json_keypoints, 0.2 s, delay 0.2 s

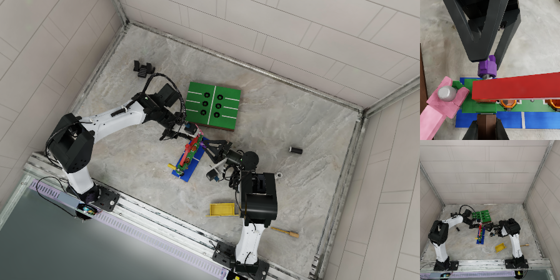R 333 -25 84, 8 100 -3, -33 0 -94, 32. L 337 46 90, -5 -71 -71, -100 8 0, 15. Camera 128 -128 1012, 24 10 -97, 40 -92 0
{"right": {"points": [323.4, -145.0, 88.2, 341.4, -25.3, 108.8, 324.1, -25.5, 59.9]}, "left": {"points": [343.6, 130.5, 174.4, 319.6, 47.3, 89.5, 354.6, 44.5, 89.6]}}

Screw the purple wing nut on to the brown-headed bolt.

{"right": {"points": [323.5, -142.3, 88.5, 341.6, -23.2, 88.1, 322.7, -22.0, 81.8]}, "left": {"points": [344.4, 132.5, 173.8, 328.5, 48.2, 89.2, 348.5, 46.8, 89.3]}}
